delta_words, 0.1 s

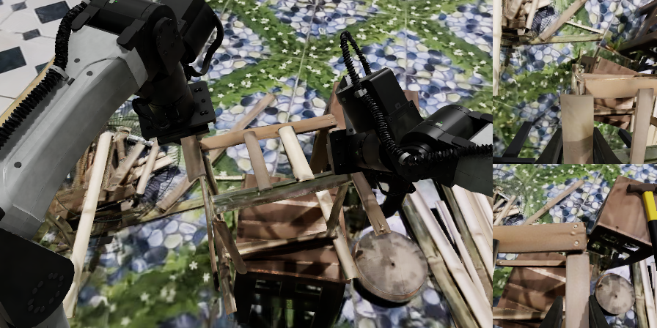R 165 504 406, -12 77 63, 98 -1 20, 24. L -95 448 386, 6 96 26, 96 -12 23, 28. Camera 961, 0 80 59, 100 0 0

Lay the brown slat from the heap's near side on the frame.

R right 0 tipaway 0 close 4 L right 31 down 9 near 7 tipnear 1 ccw 3 tipleft 2 close 4
